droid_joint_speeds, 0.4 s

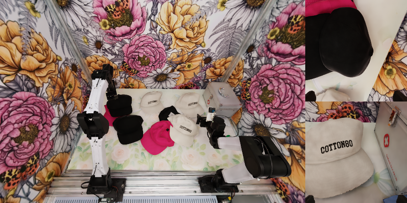R joints -1 90 22 48 3 0, 396 -320 95, 94 -7 -34, -7 -100 3, 93. L joints 1 132 144 -79 -7 -106, 517 331 203, 39 13 -91, 87 28 41, 87. Camera -60 58 795, 64 -1 -76, -1 -100 0

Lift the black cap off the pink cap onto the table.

[0.00, 0.00, 0.00, 0.00, 0.00, 0.00, 0.00, -0.01, 0.01, 0.01, -0.01, -0.02, 0.00, 0.06]
